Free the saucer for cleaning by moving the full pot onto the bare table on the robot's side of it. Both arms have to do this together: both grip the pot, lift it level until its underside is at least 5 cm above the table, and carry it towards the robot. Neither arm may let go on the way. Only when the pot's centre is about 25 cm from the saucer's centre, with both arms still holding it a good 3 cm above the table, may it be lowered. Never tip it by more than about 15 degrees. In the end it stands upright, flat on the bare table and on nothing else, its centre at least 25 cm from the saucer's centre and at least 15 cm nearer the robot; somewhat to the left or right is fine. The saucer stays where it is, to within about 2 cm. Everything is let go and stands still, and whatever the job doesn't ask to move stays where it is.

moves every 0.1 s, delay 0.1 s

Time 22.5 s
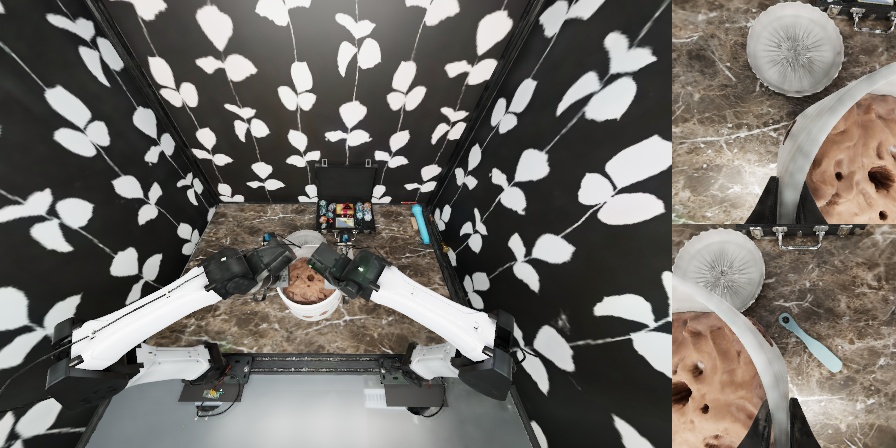C550 R509643316496585552600506498013 L462644316506587549599491504012

R506470493517504517490 L500470493519497487490
R501479503518504517490 L498478504520497487490
R497485512519504517490 L498484513521497487490
R494485517520505518490 L500484517522497487490
R494475518520505517490 L500475518522497486490
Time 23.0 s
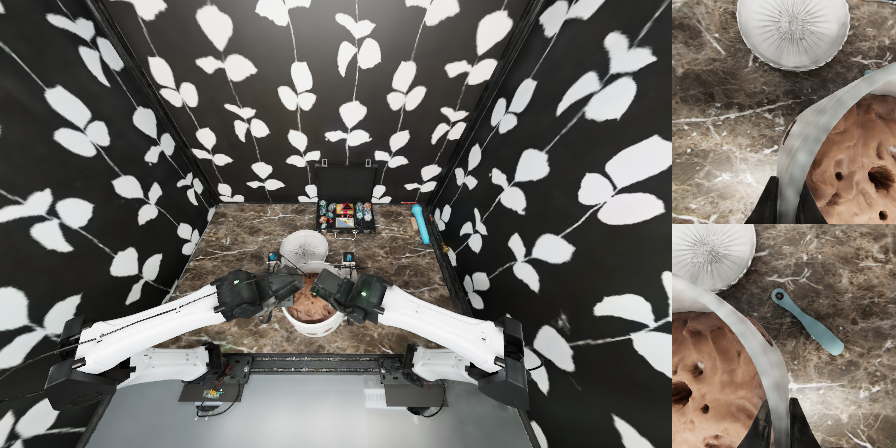C550 R510656311495586551600507498013 L463657310506587548599491504012

R495465518519505517490 L501465518522497486490
R495460515517504515490 L501460516520498488490
R496461512515503514490 L501460513517499489490
R496465510512502512490 L501463511515500491490
R497469507510501510490 L501468509513501492490
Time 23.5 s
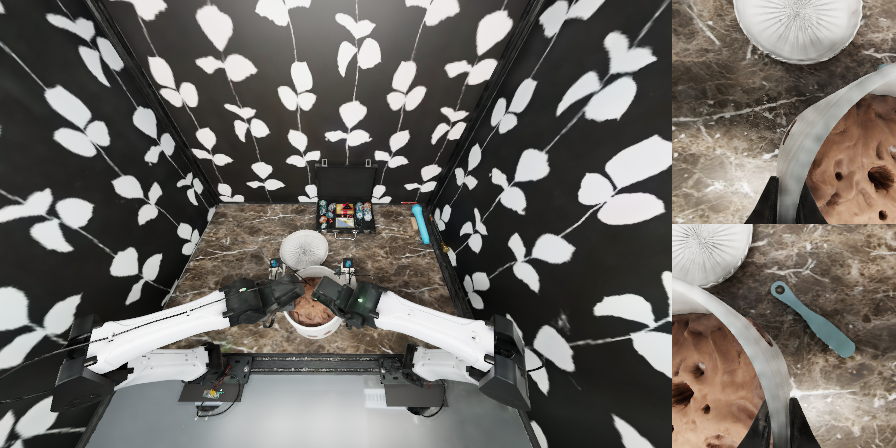C550 R510661311494585552600508498013 L463662310506587549599490505012

R497476504507500509490 L500475505510502494490
R498484500505499507490 L499483502507502495490
R499492496501499505490 L498491498504504497490
R500501492498498503490 L496499494501505500490
R500500493498498503490 L496499494501505500490
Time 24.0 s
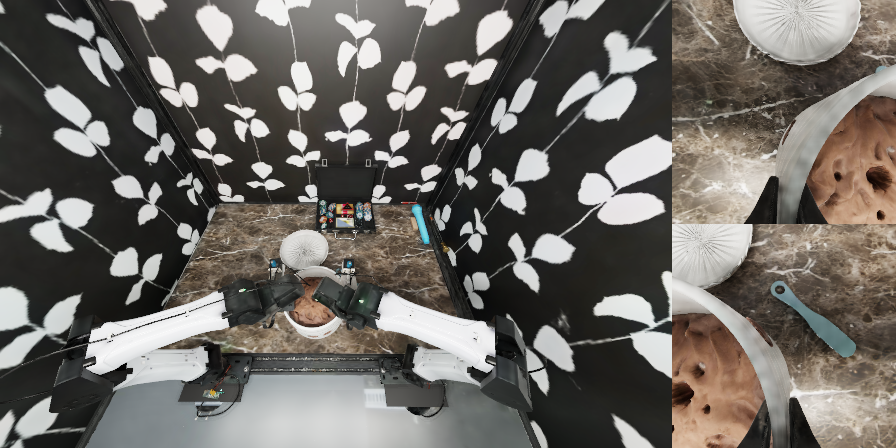C550 R510661311494585552600509498013 L463662310507586550599489505013

R500499493498498503490 L496498494501505500490
R500498494498497502490 L496498495501505501490
R499498494498497502490 L496498495500504501490
R499498494498497502490 L496498495500504501490
R499498494498497502490 L496498495500505501490
R499498494498497502490 L496498495500504501490
R499498494498497502490 L496498495500504501490
R499498494499497502490 L496498495500504501490
R499498494499497502490 L496498495500504501490
R499498494498497502490 L496498495500505501490
R500498494498497502490 L496498495500504501490
R499498494498497502490 L496498495500504501490
R499498494499497502540 L495498495501504501540
R499498494499497502540 L496498495501504501540
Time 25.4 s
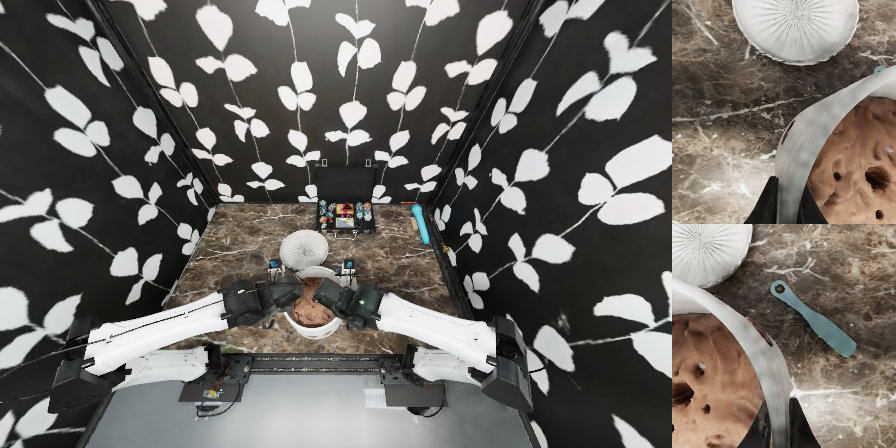C550 R510662310493586551600508499023 L464662310509586550599488503023

R499496496499499503532 L495498495501503501532
R500495499501502503505 L496497498501500500505
R501496501501503502500 L496499499
R501498501501504501500 L496500499
R501498502501503501500 L496501499
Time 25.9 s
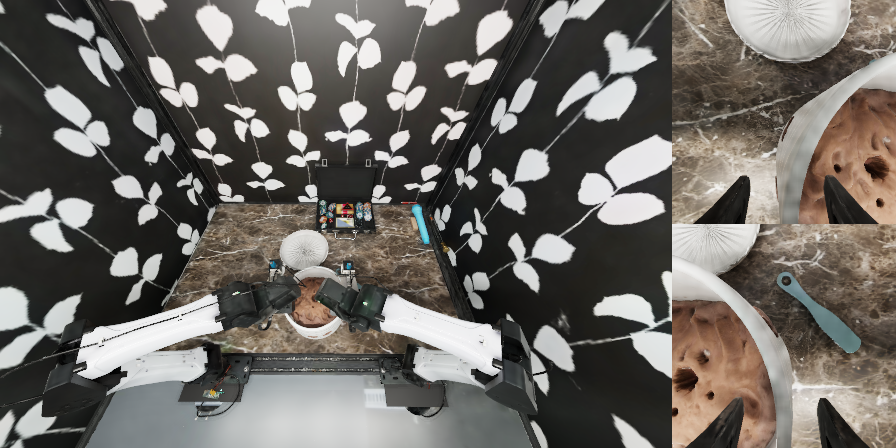C550 R510662308490587549599510502055 L463662309510586550599488499054

R501499502501503500500 L497500500
R502489496 L497490495
R503480490 L497480490
R503466483 L496466483
R505458479 L497455482502498498500
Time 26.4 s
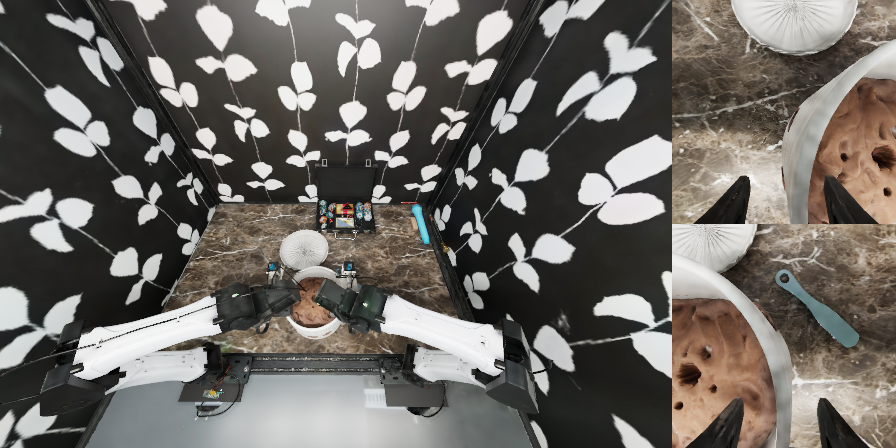C550 R509658306490587549599511501055 L462659305509587548599490499054

R511458479 L491455482502497499500
R518464480501502498500 L485460483501497501500
R523475486501503496500 L479472488500496503500
R524481490501503496500 L478478492500497503500
R519489495501502496500 L483487497501497502500
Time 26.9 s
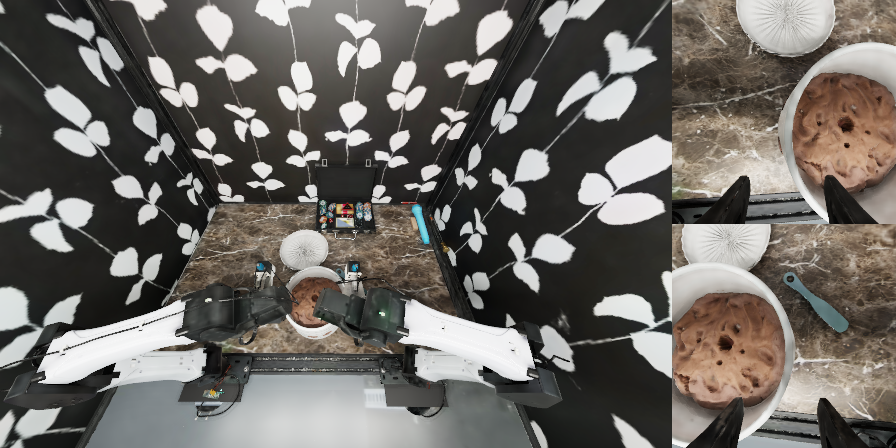C550 R512644298488586550599514501055 L459645298511587549599488499054

R512493498501501496500 L491491499
R506496500501500497500 L497493501
R503496501 L500494502
R501496501 L501494503
R501496501 L502494503
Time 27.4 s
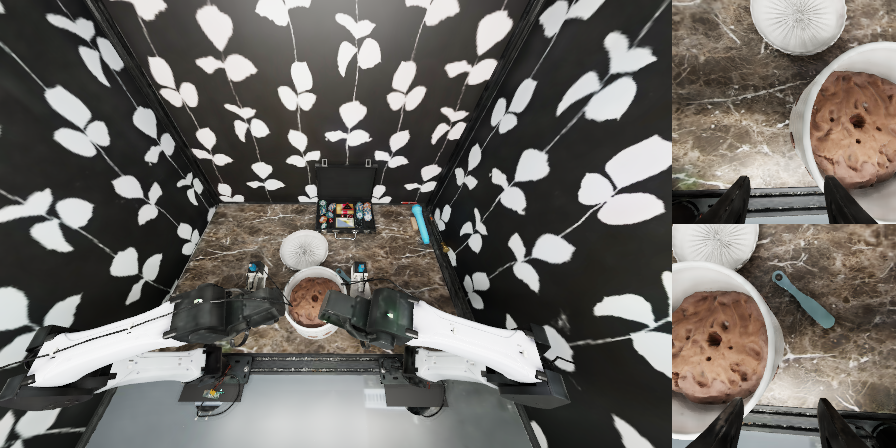C550 R515643298490586549599512500055 L457644298509587549599489500054

R500497501 L502494503
L501496502
hold
hold
hold
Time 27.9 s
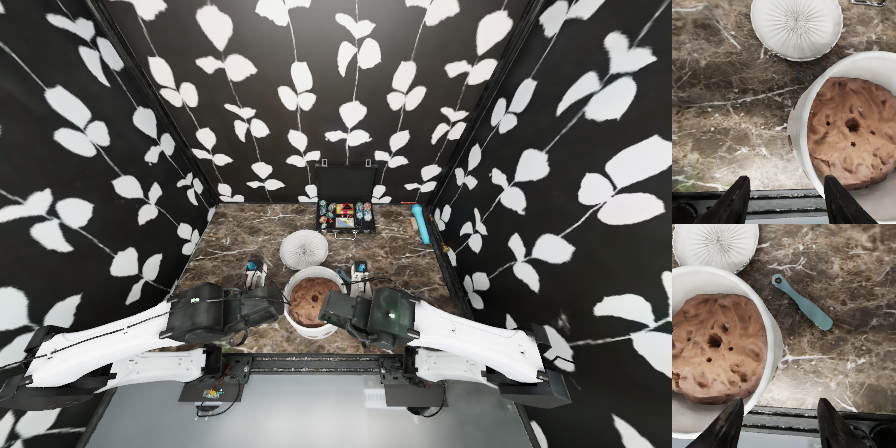C550 R515642298491586551599511500055 L457643298509586550599489501054

hold
hold
hold
hold
hold
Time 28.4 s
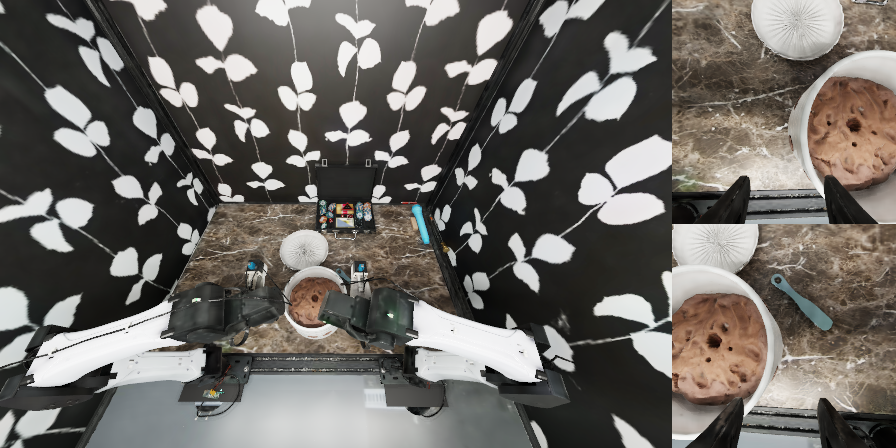C550 R515642298491586551599511500055 L457643298509586550599489501054

hold
hold
hold
hold
hold
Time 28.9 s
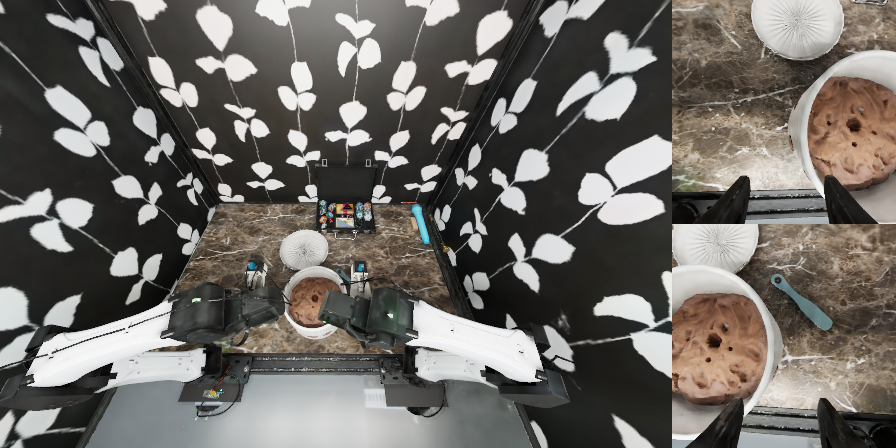C550 R515642298491586551599511500055 L457643298509586550599489501054

hold
hold
hold
hold
hold
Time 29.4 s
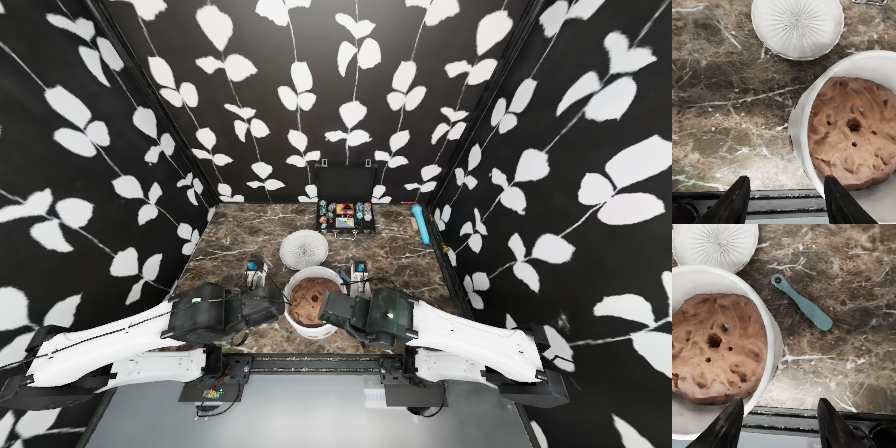C550 R515642298491586551599511500055 L457643298509586550599489501054

done
